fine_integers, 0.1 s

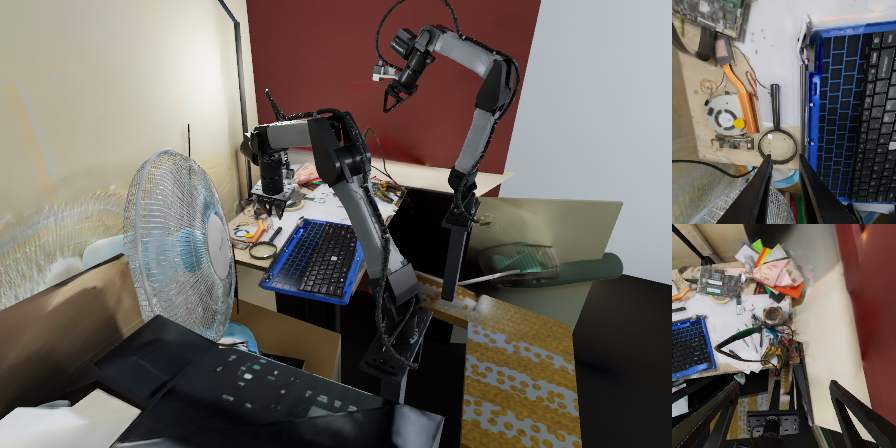R 283 -361 307, 47 -2 -88, -1 -100 1, 93. L 434 116 95, 14 -19 -97, -98 -17 -11, 29. Camera -159 897 606, 40 -77 -49, -89 -46 0
28306,-36055,30749,30342,-177,7601,9319,43420,11625,9515,23398,-19842,3585,2899

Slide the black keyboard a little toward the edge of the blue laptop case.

28305,-36053,30761,30340,-175,7607,9320,43303,11806,8642,23292,-19914,3501,2988
